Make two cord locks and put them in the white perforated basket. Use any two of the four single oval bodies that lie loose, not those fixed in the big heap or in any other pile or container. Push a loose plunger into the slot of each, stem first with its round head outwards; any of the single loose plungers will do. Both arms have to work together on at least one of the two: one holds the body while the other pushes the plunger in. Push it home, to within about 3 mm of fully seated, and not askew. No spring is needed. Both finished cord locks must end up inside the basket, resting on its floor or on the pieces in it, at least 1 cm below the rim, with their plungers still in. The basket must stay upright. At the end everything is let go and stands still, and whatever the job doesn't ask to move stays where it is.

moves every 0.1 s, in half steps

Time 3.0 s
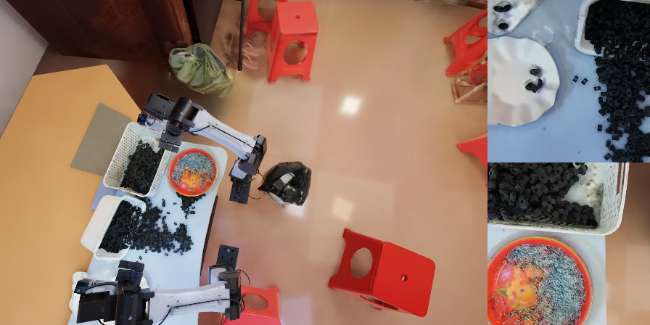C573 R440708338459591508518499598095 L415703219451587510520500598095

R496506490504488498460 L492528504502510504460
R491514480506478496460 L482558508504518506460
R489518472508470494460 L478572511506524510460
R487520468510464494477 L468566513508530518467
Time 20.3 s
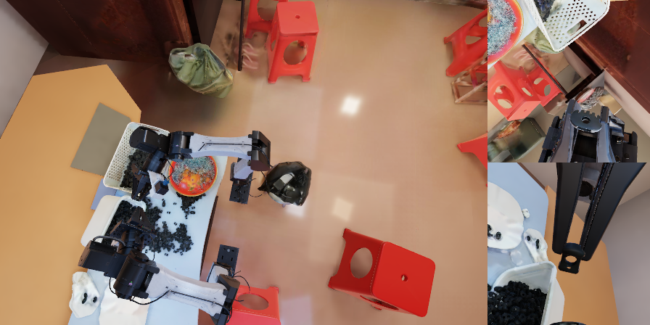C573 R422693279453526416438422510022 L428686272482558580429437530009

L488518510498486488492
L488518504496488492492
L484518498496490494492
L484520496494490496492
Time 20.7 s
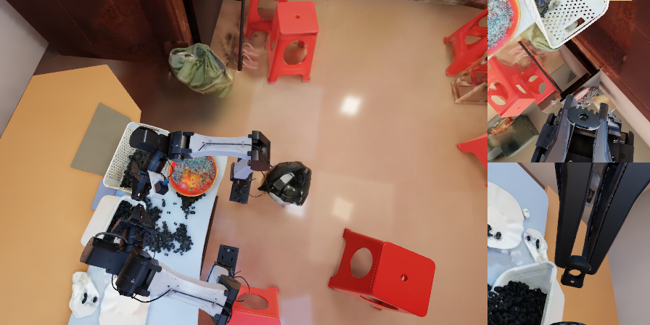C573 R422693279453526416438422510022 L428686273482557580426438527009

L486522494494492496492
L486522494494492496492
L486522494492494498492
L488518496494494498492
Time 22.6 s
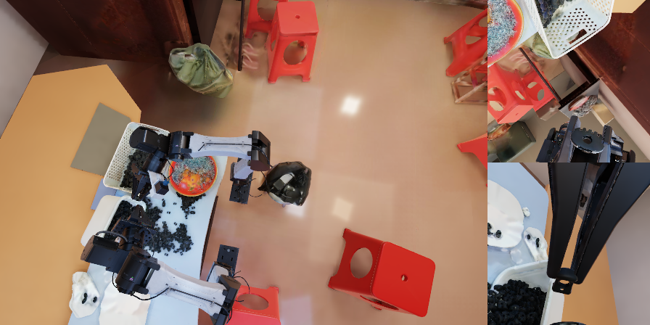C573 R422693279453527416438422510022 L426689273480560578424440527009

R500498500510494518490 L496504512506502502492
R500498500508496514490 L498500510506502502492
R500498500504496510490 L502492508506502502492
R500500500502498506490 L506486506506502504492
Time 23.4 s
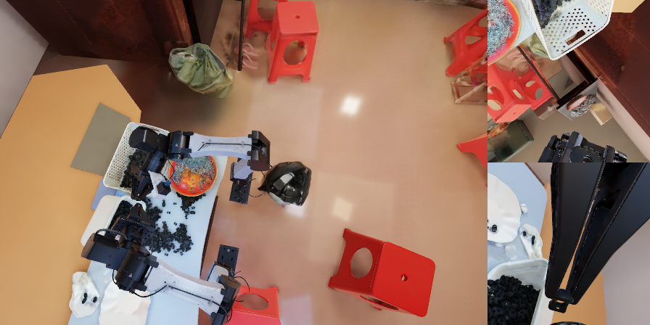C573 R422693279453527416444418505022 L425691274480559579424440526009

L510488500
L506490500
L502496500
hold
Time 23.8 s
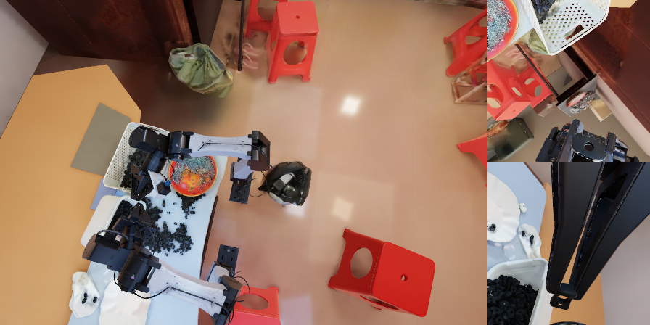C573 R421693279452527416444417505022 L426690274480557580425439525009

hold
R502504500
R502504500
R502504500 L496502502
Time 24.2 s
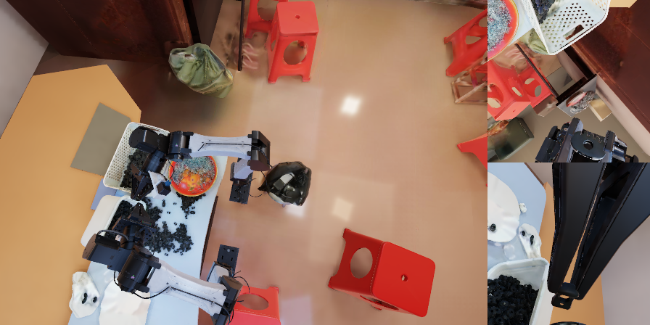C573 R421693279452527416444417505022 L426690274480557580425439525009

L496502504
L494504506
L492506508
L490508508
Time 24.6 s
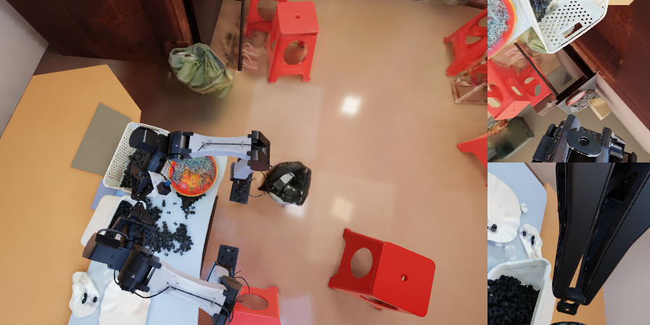C573 R421693279453527416444417505022 L426689275480556580426438525009

L486510508
L488512506
L488512504
L490512502
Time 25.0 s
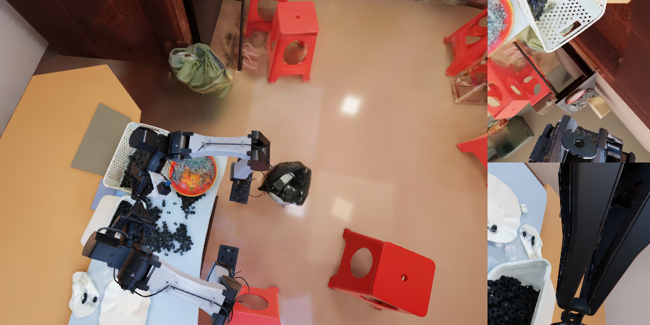C573 R422693279453527416444417505022 L426689276481556581426438525009

L490512500
L490512500496498496492
L490512500496498496492
L492510500
L496504498
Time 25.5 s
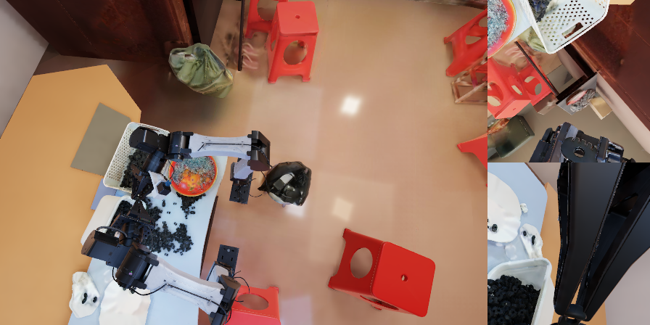C573 R421693279453527416444417505022 L425690277481557580425439526009

L498502498
L498502498
L498502498
hold
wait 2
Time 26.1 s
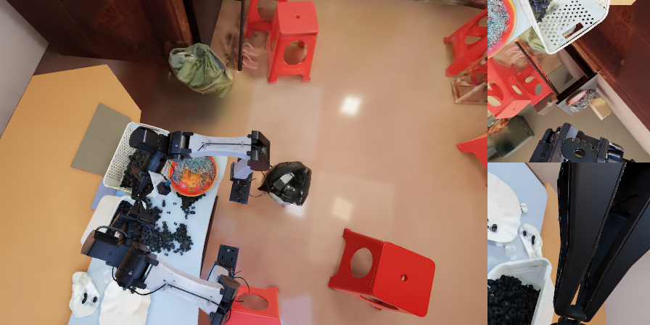C573 R421693279453527416444417505022 L425690277482557580425439526009

hold
L498502502
L498504504
L496500504502502500492
L494498506506506498492
L490490502512514496492
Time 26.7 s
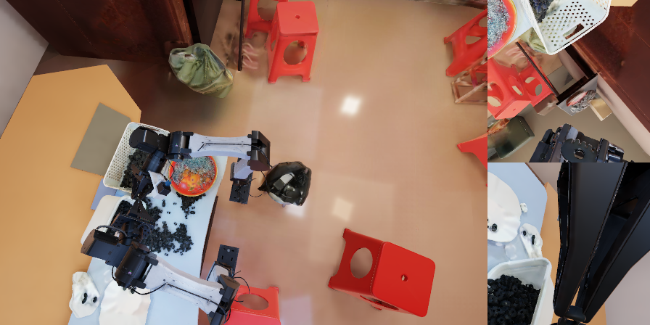C573 R421693280452527416444417505022 L425690277482557580424440526009

L486486500518520496492
R502498498 L488482498522522495492
R504498498 L488480498524522499492
R506500496494502488490 L490480500520518503492
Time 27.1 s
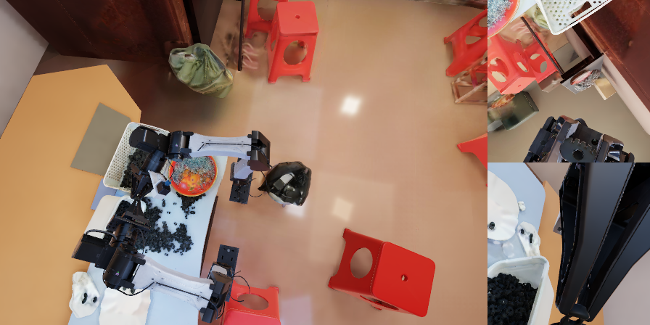C573 R421693280452527417445417506022 L424690277494551586422444528009

R506502496487504476490 L488484500516512508492
R508504496483508468490 L488490502512508510492
R508504496479510463490 L488496502510504512492
R508506496481508464490 L490502502508504510492
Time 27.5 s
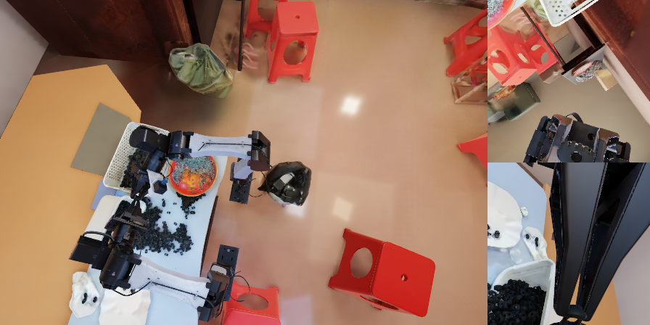C573 R421693280451527417435425514022 L423690277497549587423443529009

R508506496483508468490 L492510502508504510492
R510502496483506472490 L496510502506502510492
R508498494487504480490 L496508500506502510492
R508494494492502488490 L496502500504502508492
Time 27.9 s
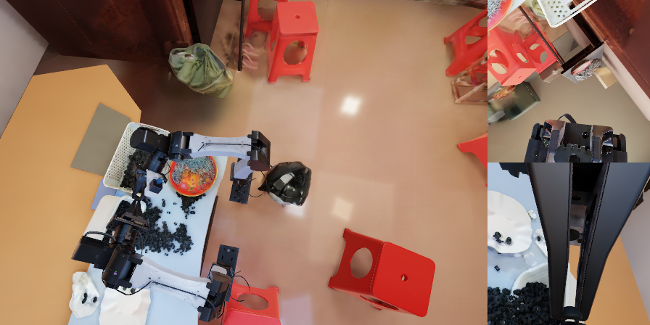C573 R421695280452528417427435521022 L423691278497547588424442528009

R508492494494500496490 L496500500504502506492
R508492494 L498500500504502506492
R508492494 L498500498504502506492
R506492494 L498502498502502506492
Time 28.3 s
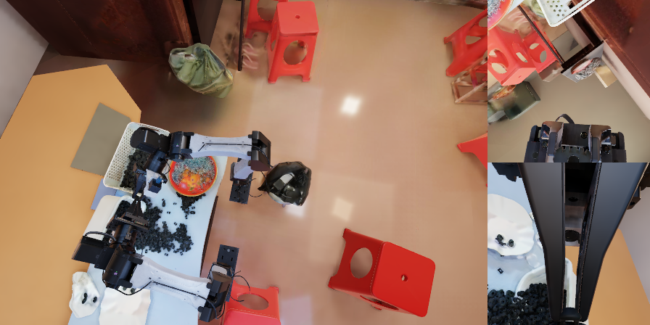C573 R422695280452528417425438523022 L423692278497547588424441528009

R506492494 L496500498
R504492496 L496500498
R504494496 L496500498
R504494496 L496502498
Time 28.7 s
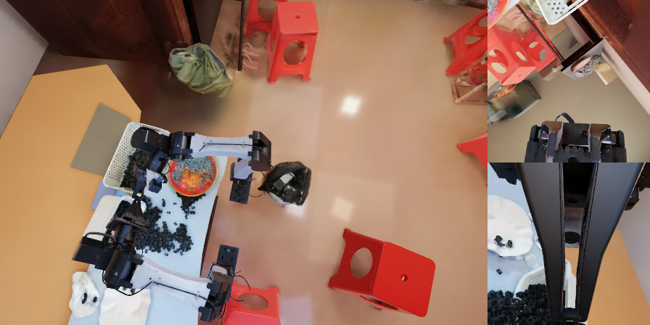C573 R422694280451527417426437523022 L423691278497546589426439528009

R504496496 L496504498
R504496496 L496504500
R504496496 L496504500
R504496498
R504498498
R504498498
R504498498
R504498498
R504498498
R504498498
R504498498
R502498498
R502498498 L504502498
L508500496
L508500496500498498514
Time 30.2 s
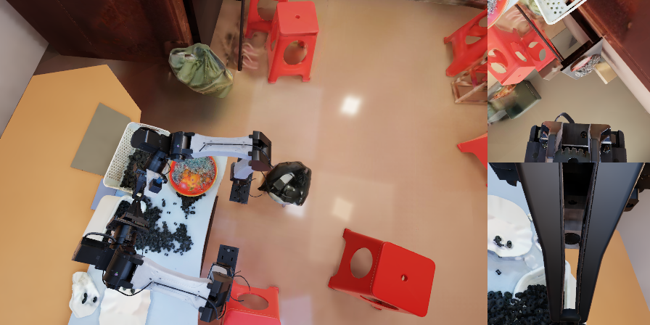C573 R422694280451527417426437523022 L423691278497545589426439528009

L508500496
L508500496
R496498502 L510500496500500496489
R496498502 L510498498500500498489
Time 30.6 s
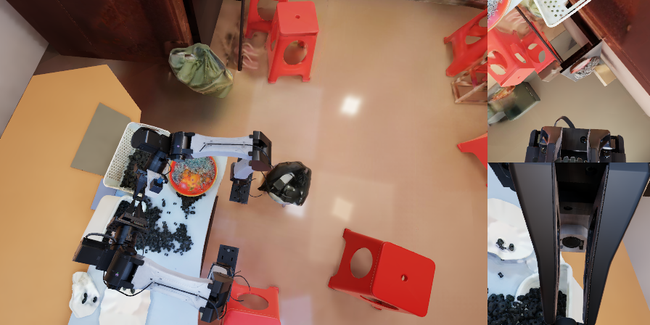C573 R423694279453527416426437522022 L423692277496546589425439528015

R496500502 L510494498502502500494
L510496502
R496500502 L508496502
R496502502 L508496502
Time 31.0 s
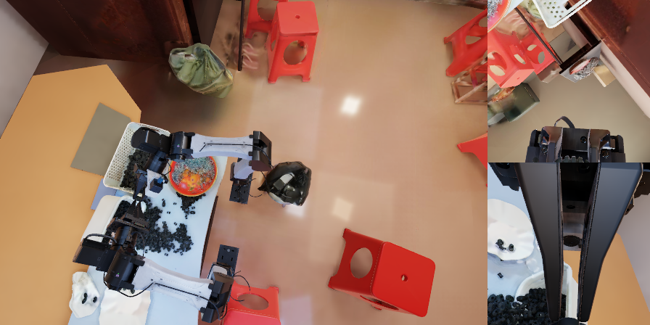C573 R423694279453526416426437522022 L423692277495546589426439527012

R496502502 L514490494500500498504
R496502502 L520480487
R496502502 L524478493
R494504504 L526478499
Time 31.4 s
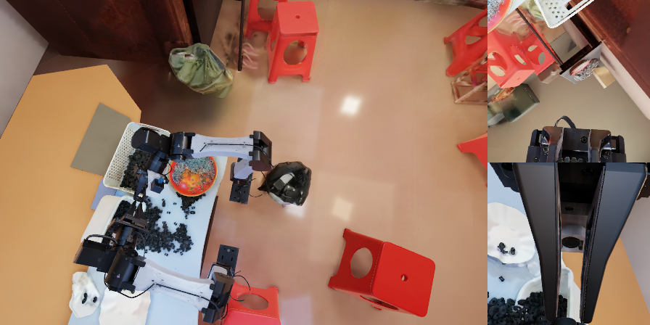C573 R424693278454526415426436521022 L424691276495547588425439527015

R490506506 L526476505
R490506508502506498490 L524476507
R488508508504506498490 L528474513
R488506508504506498490 L528474513
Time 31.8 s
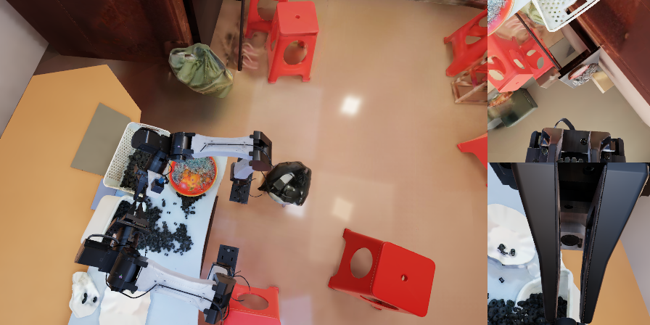C573 R424693278454525415426436521022 L424691276492548587424440526015

R490506508502506498490 L526474513506506500500
R490506508502506498490 L526474511508508500500
R490506506 L528474511508510500500
R492506506 L528476511508510500500
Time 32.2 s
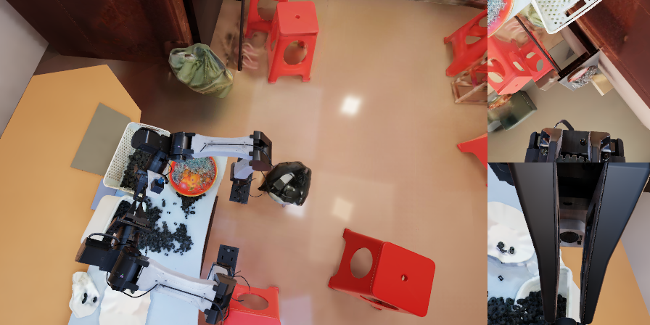C573 R423693279454526415426436521022 L424691276491549587424440526015

R492504506 L528476509508510500500
R494504504 L526476507508508498500
R496504502 L524478507506508498500
R496504500 L518484504504506498500
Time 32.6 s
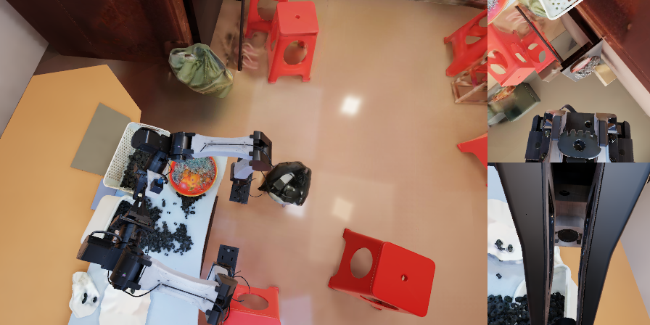C573 R423693279452526416427436522022 L428688278496546589426439528015

R498504500 L502496496
R498504500 L494504494
L490506494
L492504496
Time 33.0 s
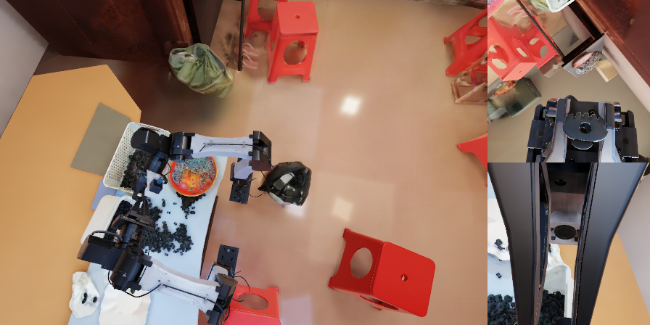C573 R422694279452526416426436522022 L429687278497545589425440528015

L492504498
L492504498
L492504498
L492504498
L492504498
L494504498
L494502498
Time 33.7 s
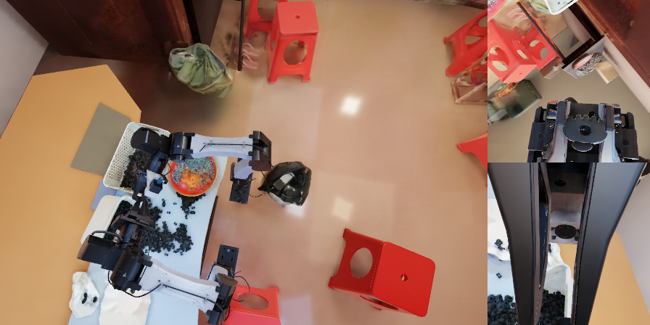C573 R422694279452526416426436522022 L429688278497546589426439529015

L496502500
hold
hold
hold
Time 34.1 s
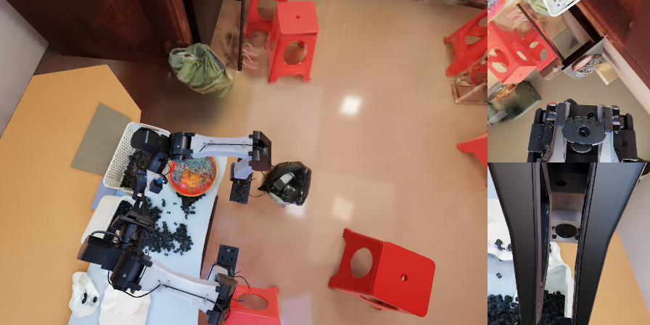C573 R422694279452526416426436522022 L428688278496546589426439528015

L498500500502500500491
L498500500502500500491
hold
hold
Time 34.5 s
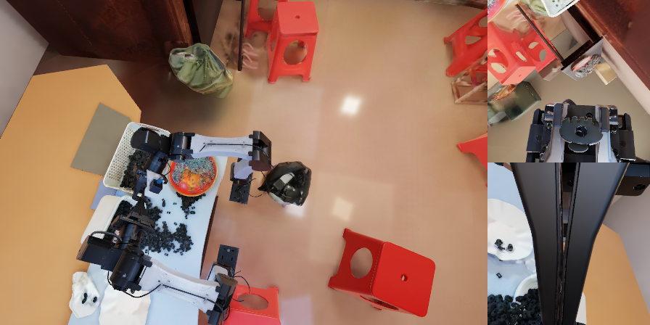C573 R422694279452526416426436522022 L428687278496546589426439528003

hold
hold
L496508504
L494514508
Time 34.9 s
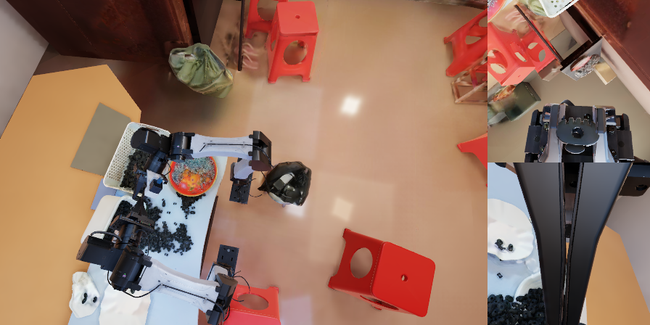C573 R422694279452527416426437522022 L427688278495546589426438528003

L490518510
L490518510
L492512510
L496508508
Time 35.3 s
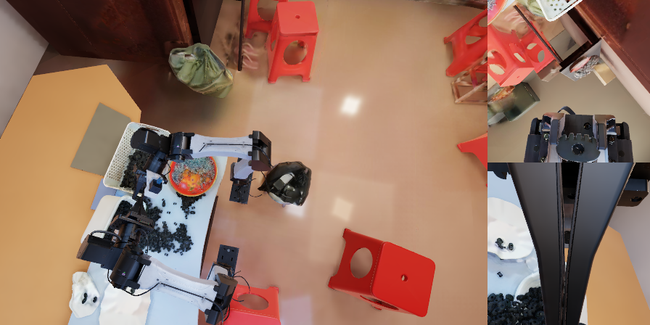C573 R422694279452527416426437522022 L426689279495545589426438527003

R504498500 L504498502
R504496500 L514490496
R504496498 L509494472488504506500
R504498498 L507496450476508519500
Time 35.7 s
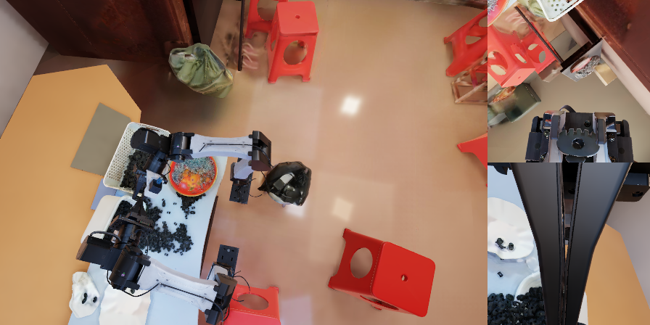C573 R422694279452527416426437522022 L426688277494547588428437529003

R491504526508502496490 L503514448471510525520
R479512555514508490490 L509544458469512523520
R468520575520512485490 L515562468466514519510
R470540577522512481490 L511568474466512519500
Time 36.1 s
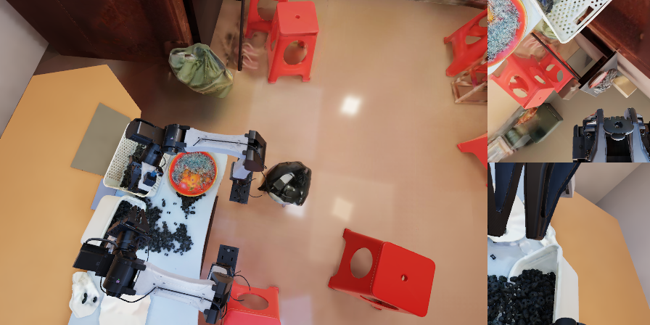C573 R418693287449533421425438523022 L425692271492556582437433540023

R474554573523510477490 L509566478469510523500
R474558575525510477490 L512564484469510525500
R472560575527512477490 L510556488471510529500
R474562577527512477490 L508548494471512533500
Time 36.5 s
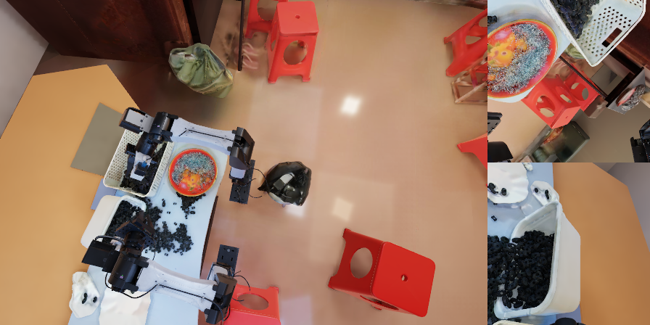C573 R412698298447544427422442522022 L426702269491566575443435550023

R474562575527512477490 L504548496473512533500
R474564577527512477490 L500550496471510533500
R472564579527514477490 L498550496471510533500
R474564579527514475490 L498548496473510535500
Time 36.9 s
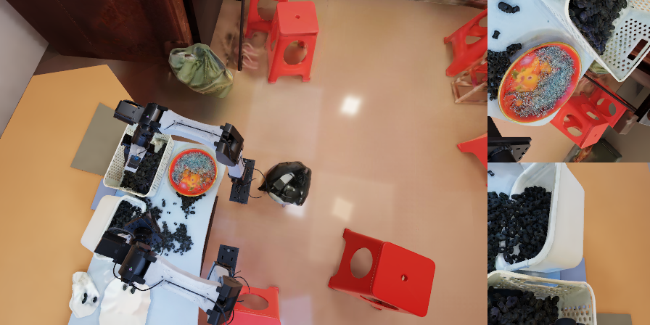C573 R406706311447558438418448522022 L428712269487574565456437563023

R472566579527514475490 L496546498473510535500
R472566579527514475490 L496546498473508535500
R474568577525514475490 L492542500473508535500
R474570579525514475490 L492544498473508535500
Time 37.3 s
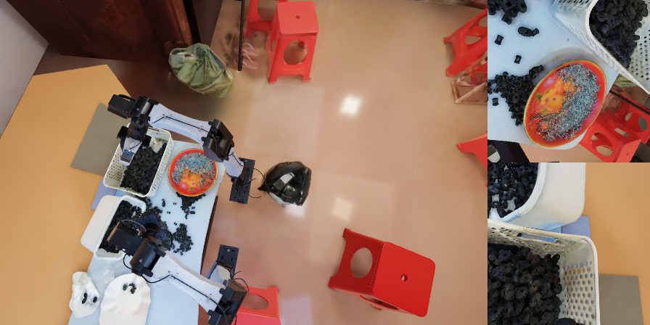C573 R401712321448568448415452522022 L429719270482580558466440572023

R474570579527514475490 L490542498473508535500
R474570579527514475490 L490542498473508535500
R476572579527514475490 L488540498473508537500
R478574579527514475490 L488540498473508537500
